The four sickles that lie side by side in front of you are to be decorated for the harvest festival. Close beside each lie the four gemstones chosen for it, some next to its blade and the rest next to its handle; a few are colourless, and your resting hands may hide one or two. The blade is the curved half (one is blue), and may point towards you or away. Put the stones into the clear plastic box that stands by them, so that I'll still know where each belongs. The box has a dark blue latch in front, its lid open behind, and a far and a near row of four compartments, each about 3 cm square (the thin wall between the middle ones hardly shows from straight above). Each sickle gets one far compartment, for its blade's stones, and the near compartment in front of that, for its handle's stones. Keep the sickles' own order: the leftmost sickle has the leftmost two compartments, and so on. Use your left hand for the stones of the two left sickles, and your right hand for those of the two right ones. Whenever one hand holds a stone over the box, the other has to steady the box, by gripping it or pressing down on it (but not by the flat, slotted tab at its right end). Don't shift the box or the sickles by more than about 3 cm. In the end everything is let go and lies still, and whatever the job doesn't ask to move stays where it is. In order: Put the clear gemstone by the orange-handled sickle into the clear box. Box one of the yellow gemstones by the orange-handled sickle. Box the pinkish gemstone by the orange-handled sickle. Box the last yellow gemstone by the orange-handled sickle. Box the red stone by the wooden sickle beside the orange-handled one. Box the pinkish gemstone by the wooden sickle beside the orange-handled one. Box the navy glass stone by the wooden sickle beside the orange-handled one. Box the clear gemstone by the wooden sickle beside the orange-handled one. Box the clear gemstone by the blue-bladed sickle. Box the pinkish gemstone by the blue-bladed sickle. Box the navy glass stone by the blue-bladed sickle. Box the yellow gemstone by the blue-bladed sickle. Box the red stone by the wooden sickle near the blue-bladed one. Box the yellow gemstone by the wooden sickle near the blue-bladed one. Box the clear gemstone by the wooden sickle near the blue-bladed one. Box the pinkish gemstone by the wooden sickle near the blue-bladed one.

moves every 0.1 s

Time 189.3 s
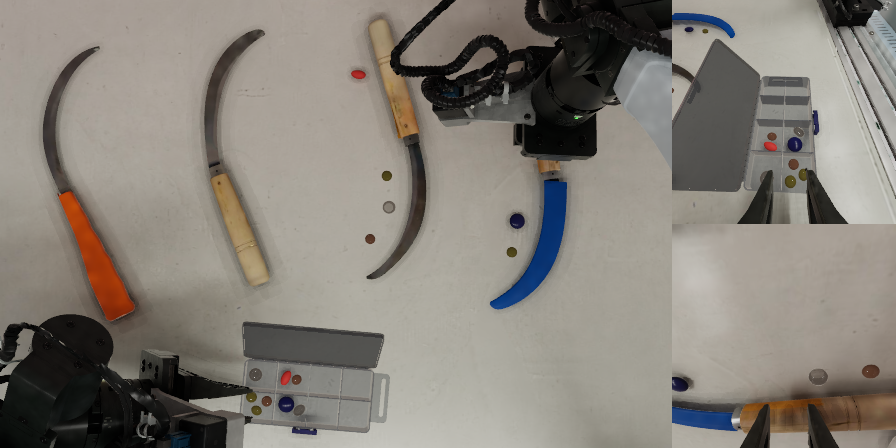C586 R558661287504600491505508600025 L487655217586552496495500400024

R489497519507500503500
R490497518507500503500
R492498514506500503500
R495499507503500502500
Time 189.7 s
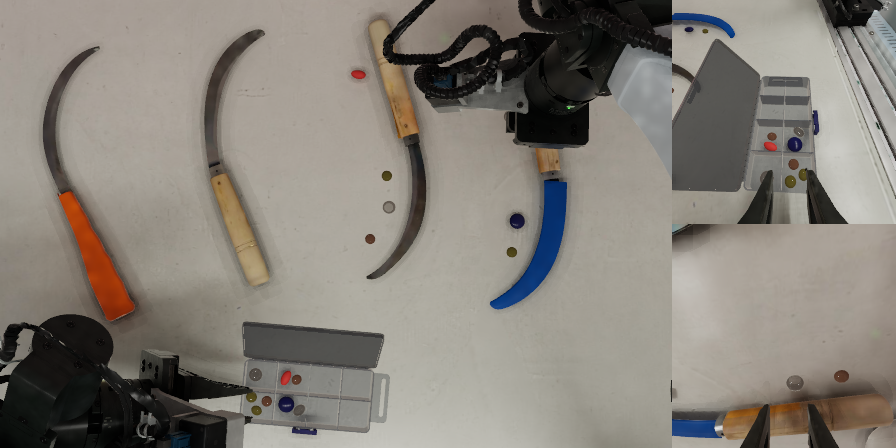C586 R556661291502600497505503600025 L487655217586552496495500400024

R497499503
R498499500
hold
hold
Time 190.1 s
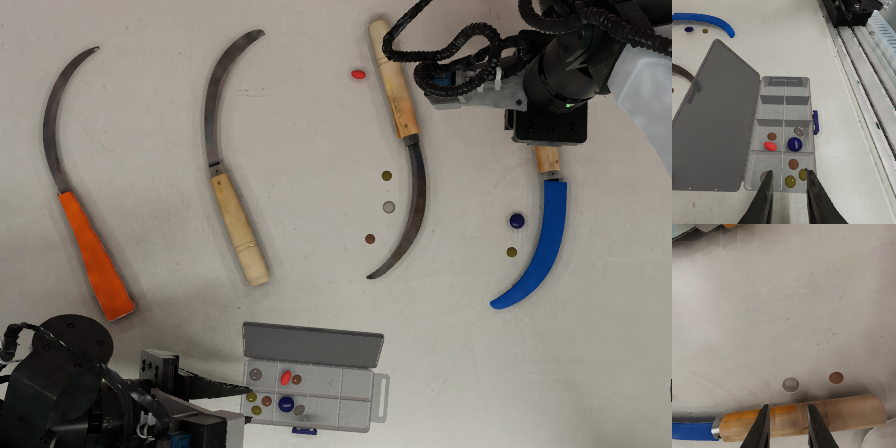C586 R555661292502600498505502600025 L487655217586552496495500400024

hold
hold
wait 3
R499502501 L499502502
R498503503 L499504503
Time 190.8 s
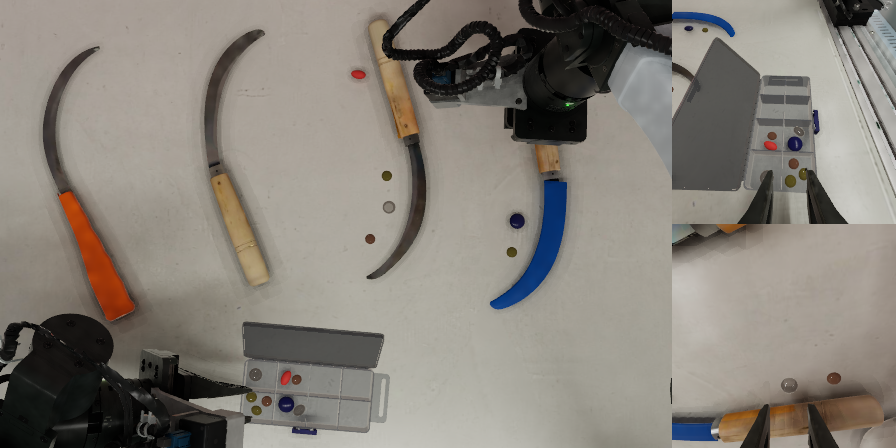C586 R555661292501600499505501600025 L487656217585552496496499400024

R499507502 L499507503
R499510499 L500507502
R500508498 L502506502
R500508498 L502506502503501498500
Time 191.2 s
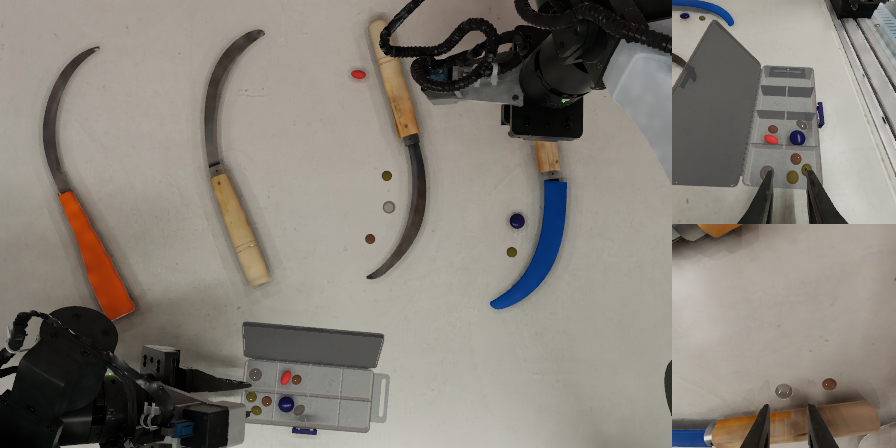C586 R554662293501600499505501600025 L487658217585553495496497400024

R500507498 L501504501503501498500
R501507497 L500505499
R501507497 L500506498
R501506497 L499509497
